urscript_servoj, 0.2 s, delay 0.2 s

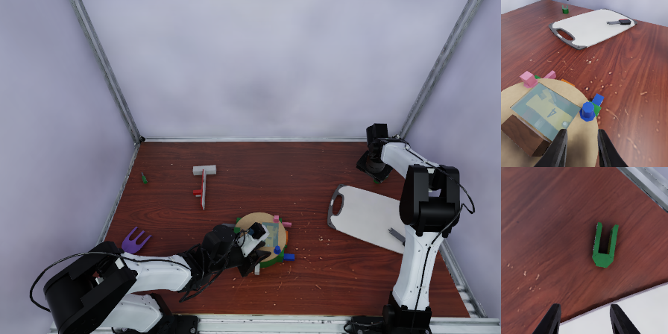R joints -4 123 96 -40 14 39, 501 -373 75, 37 -27 -89, -70 -71 -8, 43. L joints -47 75 16 31 14 5, 197 26 90, 39 -80 -47, -89 -46 5, 31. Camera -155 47 862, 66 2 -75, 1 -100 -2
servoj([-0.0697, 2.1382, 1.6700, -0.6961, 0.2497, 0.6846]) # right
rq_move(139) # right
servoj([-0.8252, 1.3072, 0.2749, 0.5326, 0.2487, 0.0818]) # left
rq_move(172) # left

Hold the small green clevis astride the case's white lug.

servoj([-0.0843, 2.2329, 1.7412, -0.7143, 0.3616, 0.7792]) # right
rq_move(171) # left
